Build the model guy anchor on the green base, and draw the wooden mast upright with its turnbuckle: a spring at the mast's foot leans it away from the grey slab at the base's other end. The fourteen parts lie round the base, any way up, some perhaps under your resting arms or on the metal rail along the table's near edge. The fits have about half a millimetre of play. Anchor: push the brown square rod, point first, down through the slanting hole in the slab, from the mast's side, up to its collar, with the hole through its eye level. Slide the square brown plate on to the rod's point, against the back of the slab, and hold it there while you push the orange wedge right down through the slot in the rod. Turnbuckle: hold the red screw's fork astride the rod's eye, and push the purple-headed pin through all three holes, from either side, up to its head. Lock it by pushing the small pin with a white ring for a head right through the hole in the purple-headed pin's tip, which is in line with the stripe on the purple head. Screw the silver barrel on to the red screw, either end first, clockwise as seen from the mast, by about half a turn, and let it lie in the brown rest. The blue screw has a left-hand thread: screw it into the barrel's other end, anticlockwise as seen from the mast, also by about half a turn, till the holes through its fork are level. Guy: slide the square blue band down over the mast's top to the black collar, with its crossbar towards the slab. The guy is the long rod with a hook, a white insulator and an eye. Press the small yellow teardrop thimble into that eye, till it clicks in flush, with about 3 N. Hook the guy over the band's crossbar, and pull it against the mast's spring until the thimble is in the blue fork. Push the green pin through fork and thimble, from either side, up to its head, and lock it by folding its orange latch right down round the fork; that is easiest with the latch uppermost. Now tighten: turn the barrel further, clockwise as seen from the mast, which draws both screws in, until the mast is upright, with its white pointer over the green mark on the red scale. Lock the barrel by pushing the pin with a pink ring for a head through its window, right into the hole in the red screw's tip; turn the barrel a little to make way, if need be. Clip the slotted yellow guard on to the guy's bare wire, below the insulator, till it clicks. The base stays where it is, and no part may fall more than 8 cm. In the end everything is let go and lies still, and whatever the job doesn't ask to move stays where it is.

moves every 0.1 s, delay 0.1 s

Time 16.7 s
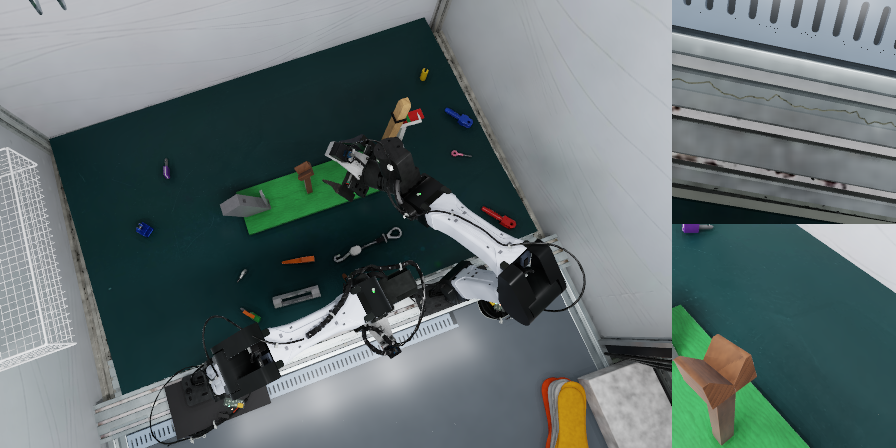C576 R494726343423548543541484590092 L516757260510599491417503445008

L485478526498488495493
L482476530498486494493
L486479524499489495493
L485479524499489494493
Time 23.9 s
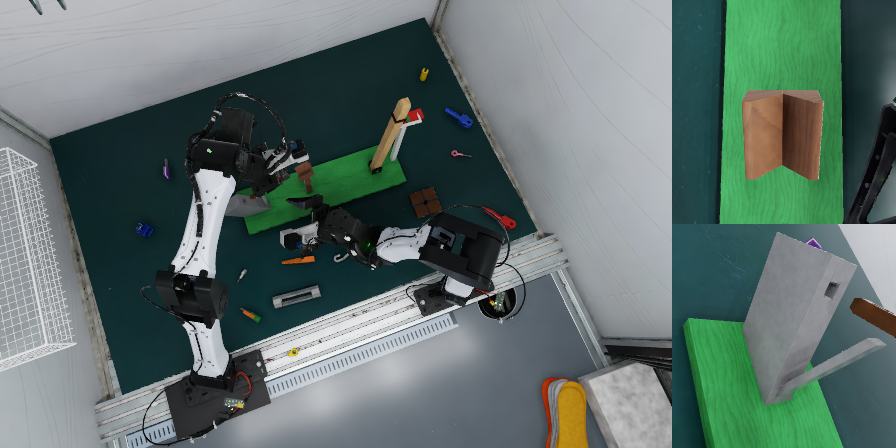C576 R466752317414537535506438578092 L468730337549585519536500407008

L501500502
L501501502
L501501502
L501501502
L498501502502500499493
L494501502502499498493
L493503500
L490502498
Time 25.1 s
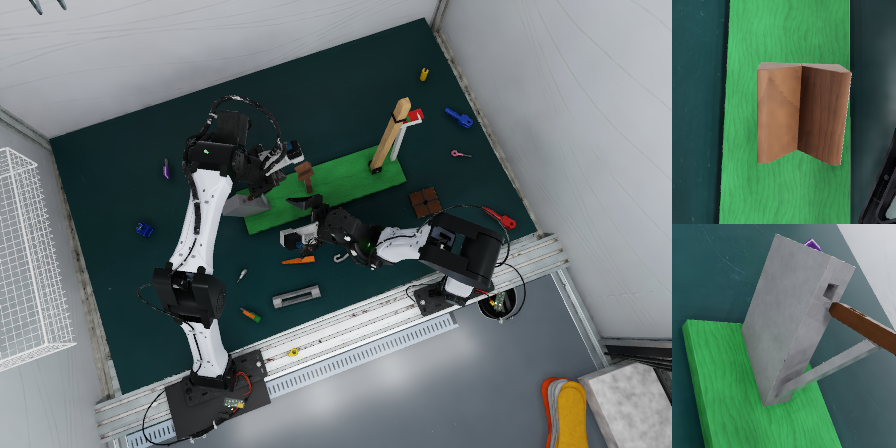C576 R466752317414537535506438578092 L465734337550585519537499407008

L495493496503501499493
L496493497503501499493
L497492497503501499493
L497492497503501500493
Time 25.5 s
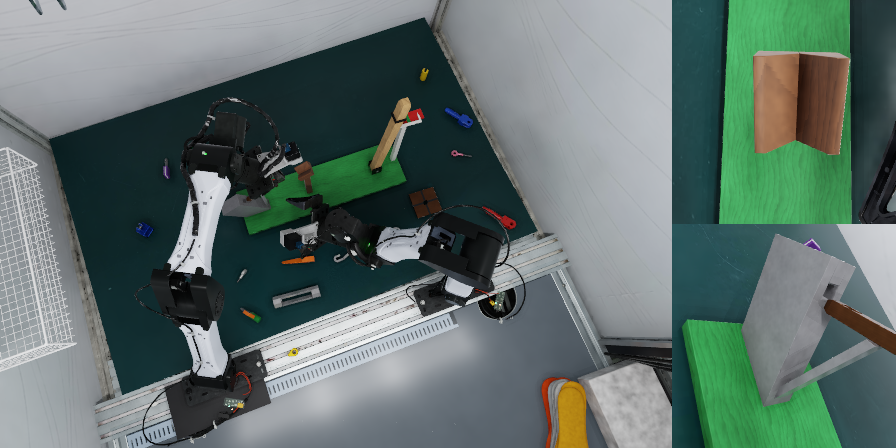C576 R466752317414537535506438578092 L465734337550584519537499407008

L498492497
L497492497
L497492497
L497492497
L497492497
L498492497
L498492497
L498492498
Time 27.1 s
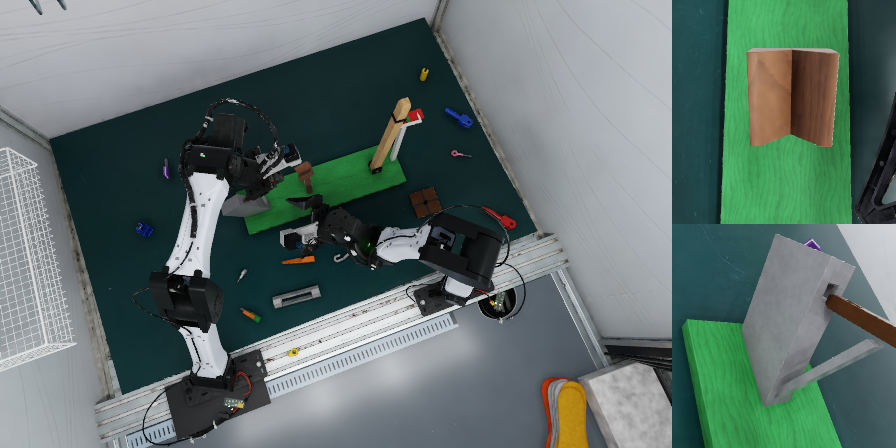C576 R466752317414537535506438578092 L464733336550584520536501407008

hold
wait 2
L499502499
L498503499
L496504498
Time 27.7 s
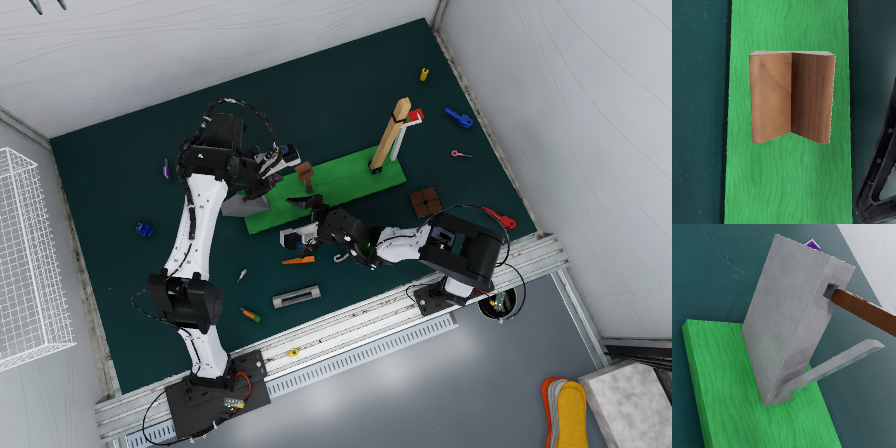C576 R466752317414537535506438578092 L464732336550584521536502407008

L496503498
L496502498
L497501498
L498501498
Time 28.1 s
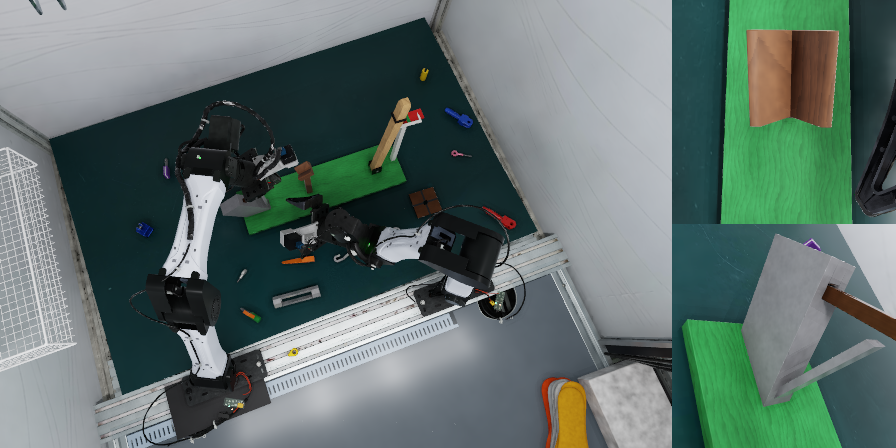C576 R466752317414537535506438578092 L462733336550584521536501407008

hold
hold
hold
hold
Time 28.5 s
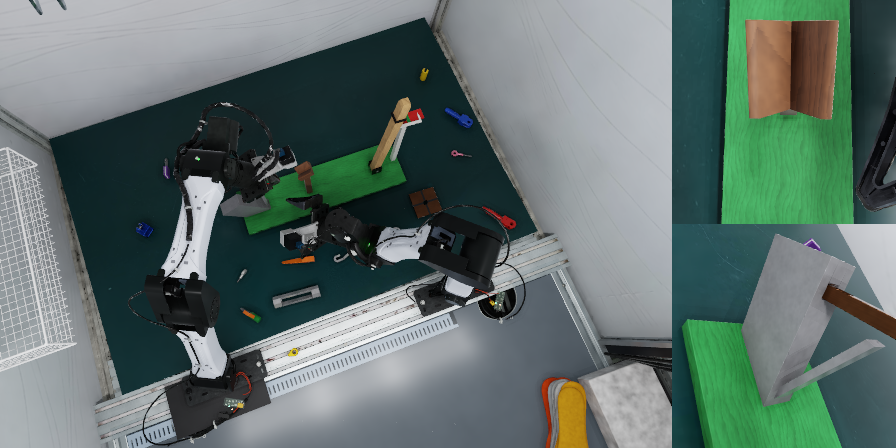C576 R466752317414537535506438578092 L462734335550584521536502407008

L497503498499500501508
L493506496498499502500
L489510495497498503500
L486512494496498504500
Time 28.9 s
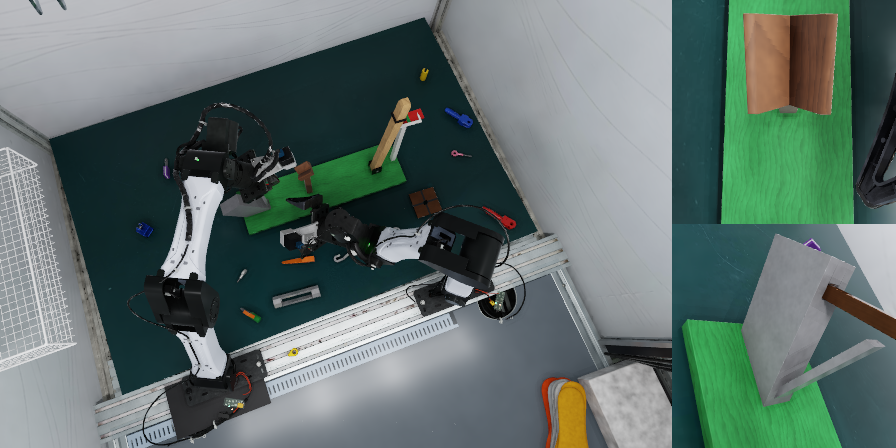C576 R466752317414537535506438578092 L461734335550584521536502407008

L485513493495498505500
L484513492495498505500
L483514491496499504500
L482514490496499504500
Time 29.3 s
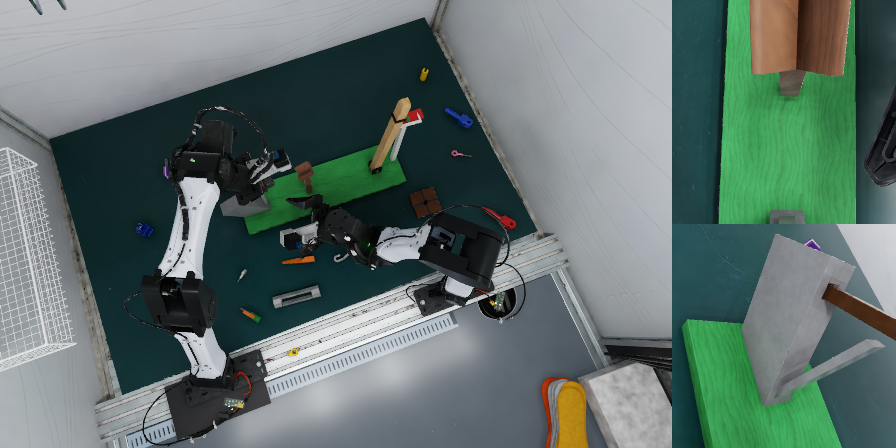C576 R466752317414537535506438578092 L458737334549585520537501407008

L482513490497499503500
L484512490497499503500
L483513490497499503500
L483513491497499503500
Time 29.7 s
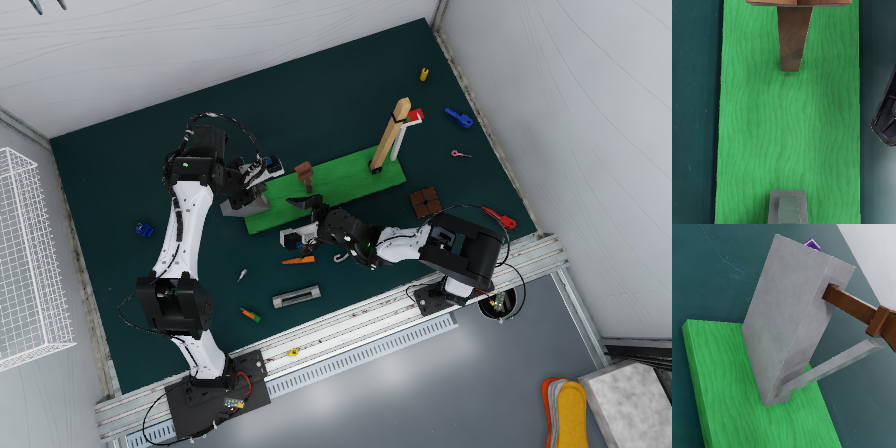C576 R466752317414537535506438578092 L453740333548585520537501407008

L482513491497499502500
L482513491497499502500
L483512492497499502500
L486511492497499502500
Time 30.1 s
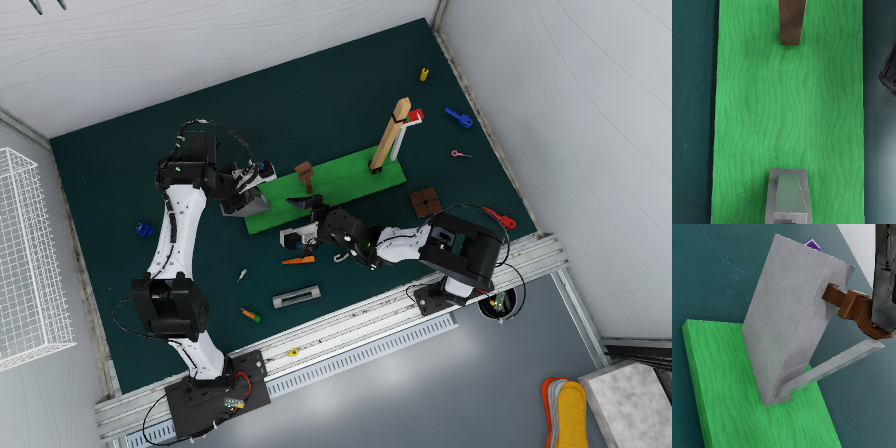C576 R466752317414537535506438578092 L449742331548586520537501407008

L487510493497499502500
L491508493497499502500
L491508494497499502500
L491508493497499502500
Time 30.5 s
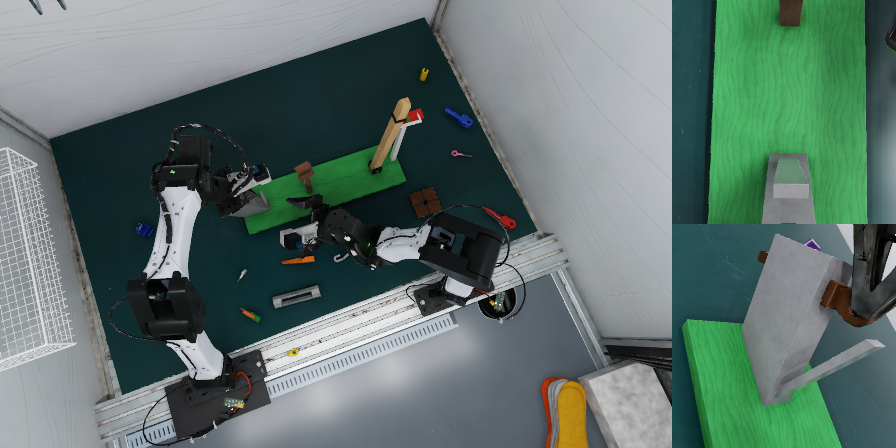C576 R466752317414537535506438578092 L446744330548586520537501407008

L489509493497499502500
L488510493497499502500
L489510494496498503500
L489510494496498503500
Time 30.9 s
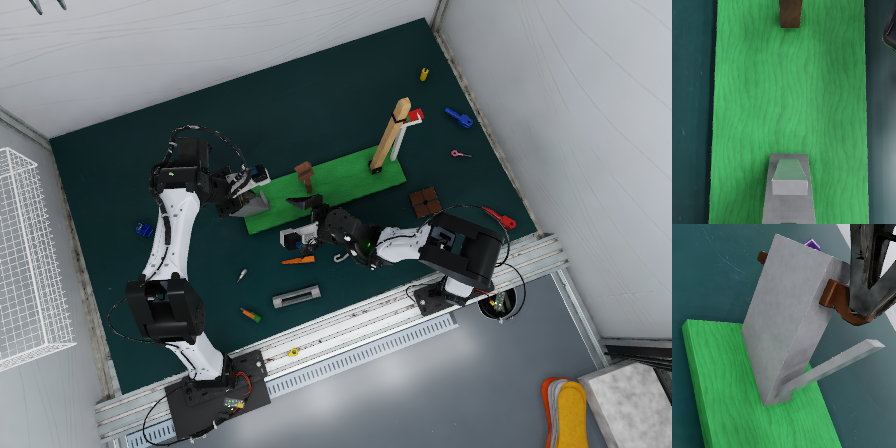C576 R466752317414537535506438578092 L446744330549585521536502407008

L488510494495498504500
L489510494495498504500
L489510494495498504500
L489510494495498504500
L489510494495498504500
L488510494495498504500
L489510494495498504500
L489509494495498504500
L489510494495498504500
L489509494495498504500
L489509494495498504500
L489509494495498504500
L489509494495498504500
L489510494495498504500
R497508495494499495460 L495505497498499502490
R495516491489498489460 L501500500500500500492
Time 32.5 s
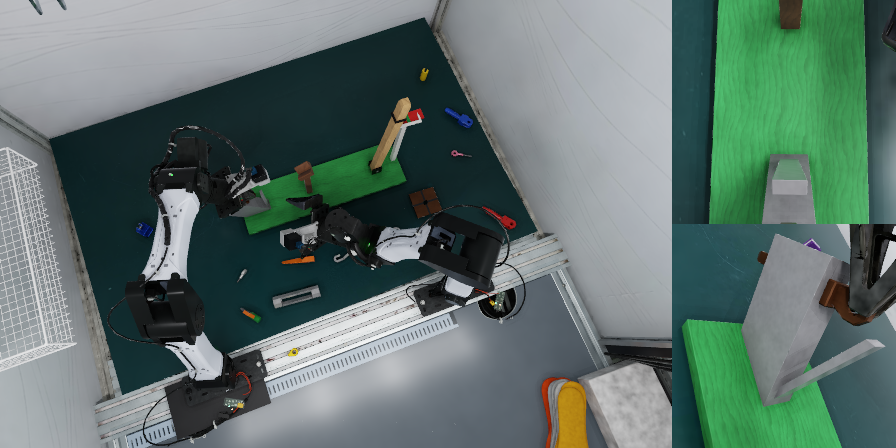C576 R466752317414537535505438578082 L446744330549584521536502407008

R496521487484498484463 L500500499500500500536
R499525481481498481483 L499501500500500500536
R507529475478498478491 L496493498500500500525
R512528473477498477500 L498485496
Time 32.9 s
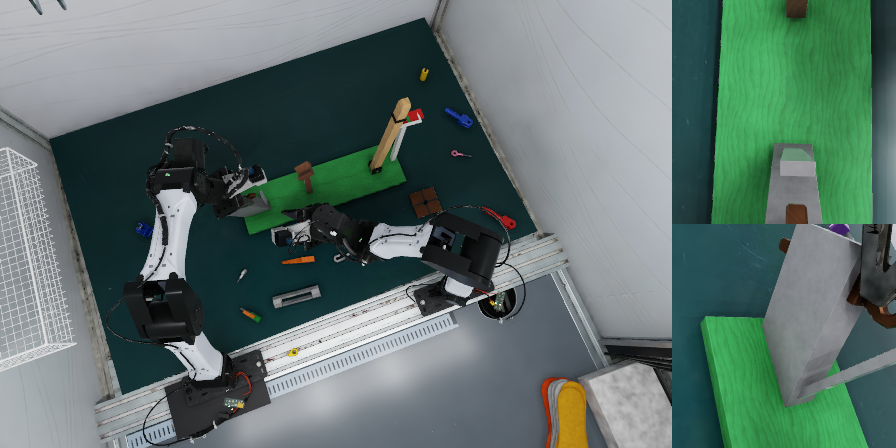C576 R463755316419550531499447585036 L443744329548585522538502407042

R518524471477499476500 L498477495
R521519470478500476500 L496469497502502499500
R526513468478501476500 L500473499503503499500
R529509467479502476500 L505482499503503498500
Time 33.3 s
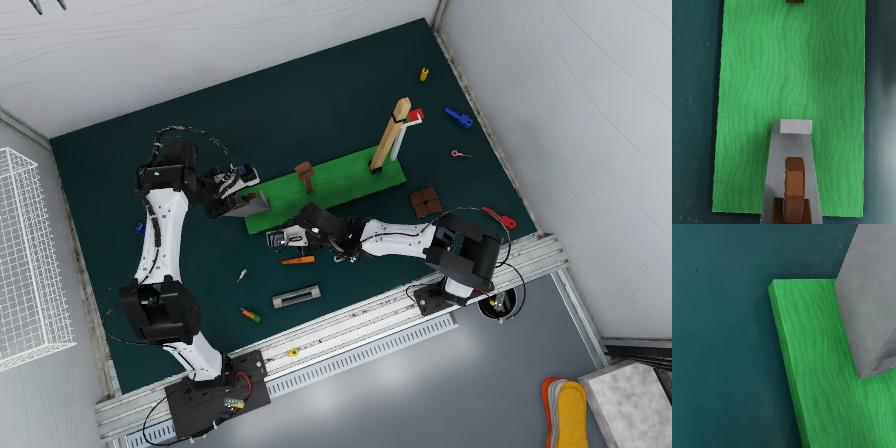C576 R466761310432571519489465593036 L439740328547586521539501408042

R533503467480502477500 L509490499502503498500
R534499468481502479500 L510494501501503498500
R531496472484502483500 L510494502502502498500
R528494476487502486500 L510494503502502498500
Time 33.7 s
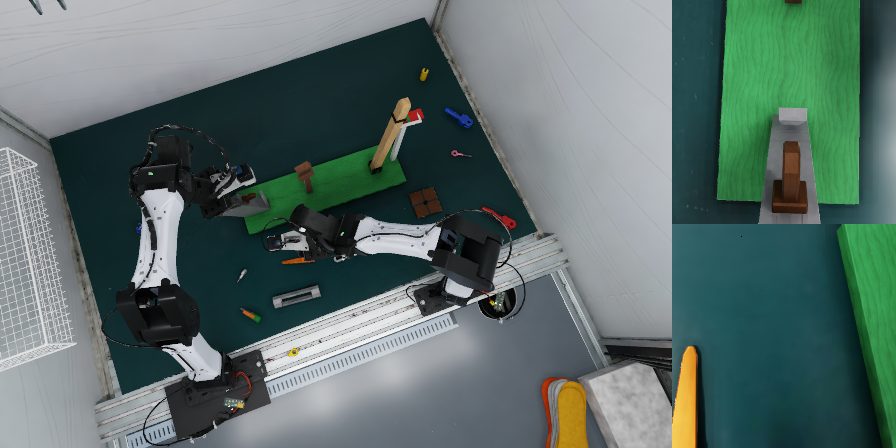C576 R472763304449586508486483598036 L439738327547586521538501407042

R524493479489502488500 L510494503502502498500
R521491481491501490500 L510494503502502498500
R517490483492501493500 L510494503502502498500
R515490484493501494500 L510494504502502498500
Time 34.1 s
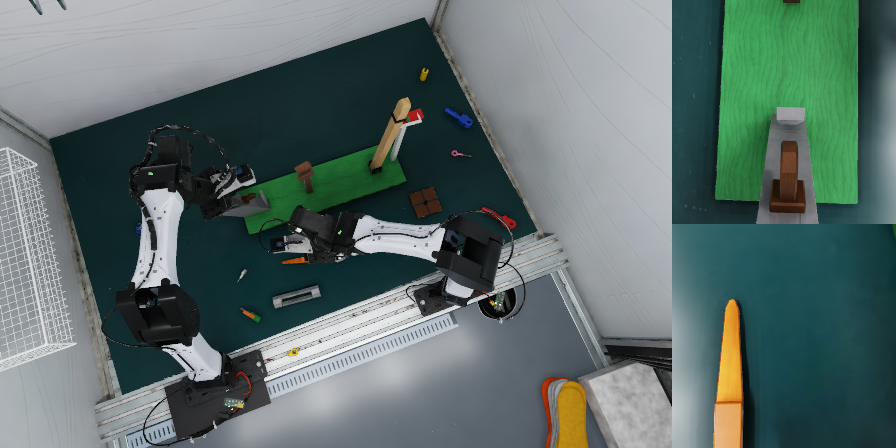C576 R477763300460592502488492599036 L439738327547586520538501407042

R514489485493500495500 L510494504502502498500
R513488485493500495500 L509494504502502498500
R512488486494500496500 L509494504502502498500
R510489487495500497500 L509494504502502498500
